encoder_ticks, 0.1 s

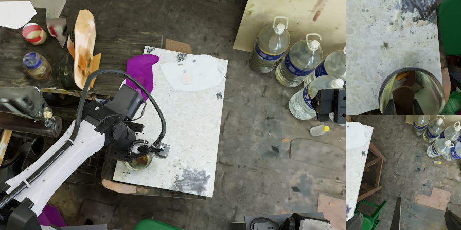R joints -13 77 99 -85 -5 -11, 273 -354 330, 47 -2 -88, -1 -100 1, 92. L joints -34 97 73 -62 16 76, 242 96 119, -9 -26 -96, -94 34 -1, 19. Camera 51 3 915, 34 -1 -94, -5 -100 -1
1905,2922,3175,1085,1994,1926,92,1664,3155,2879,1344,2228,2912,19

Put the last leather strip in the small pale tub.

1905,2922,3175,1085,1994,1926,92,1667,3174,2824,1394,2248,2915,16
